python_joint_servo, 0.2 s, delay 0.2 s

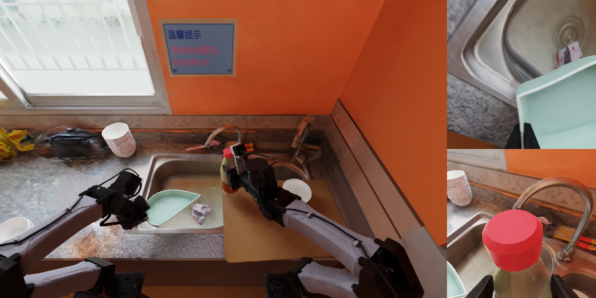R joints 36 66 43 5 6 2, 327 -92 251, 83 46 -32, 49 -87 -1, 53. L joints -19 66 41 -50 6 -63, 206 227 88, 21 -17 -96, 66 -70 27, 4. Camera -124 -66 818, 68 0 -73, 0 -100 0
right.servo_j([0.620, 1.149, 0.743, 0.095, 0.112, 0.034])
right.gripper.move(0.053)
left.servo_j([-0.332, 1.143, 0.712, -0.868, 0.110, -1.094])
left.gripper.move(0.004)

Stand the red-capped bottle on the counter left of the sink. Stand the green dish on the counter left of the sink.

right.servo_j([0.722, 1.368, 0.877, 0.213, 0.080, 0.043])
right.gripper.move(0.012)
left.servo_j([0.064, 1.107, 0.716, -0.971, 0.222, -0.753])
left.gripper.move(0.000)
